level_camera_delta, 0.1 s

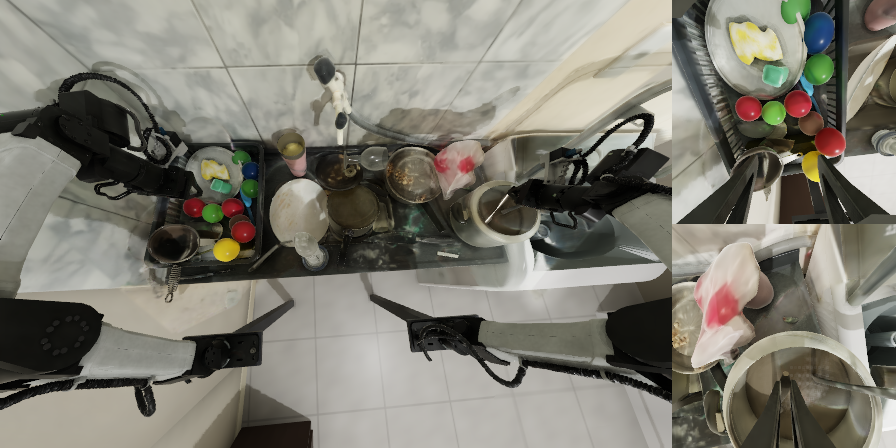R 536 487 237, 3 86 51, 98 8 -19, 10. L -374 456 215, 2 99 16, 99 0 -11, 62. Camera 666, 3 96 27, 100 -3 0

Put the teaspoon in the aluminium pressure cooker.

R506546500499498497494 L500500500500500500501
